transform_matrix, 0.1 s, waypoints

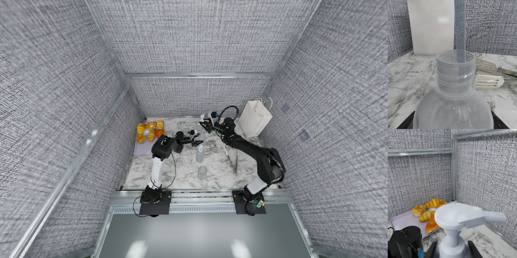R 410 -4 318, 50 86 1, 86 -50 -1, 29. L 408 -9 114, 18 -98 -1, -98 -18 1, 64. Camera -120 56 905, 62 -1 -79, -1 -100 0
right matrix: 0.009 0.863 0.505 0.410 -0.013 -0.505 0.863 -0.004 1.000 -0.014 0.006 0.318; gripper: 0.029
left matrix: 0.011 -0.984 0.180 0.408 -0.008 -0.180 -0.984 -0.009 1.000 0.009 -0.010 0.114; gripper: 0.064

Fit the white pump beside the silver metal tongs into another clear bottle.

right matrix: -0.016 0.863 0.505 0.405 -0.028 -0.505 0.863 -0.013 0.999 0.000 0.032 0.285; gripper: 0.019
left matrix: 0.011 -0.985 0.172 0.408 -0.011 -0.172 -0.985 -0.009 1.000 0.009 -0.013 0.114; gripper: 0.059
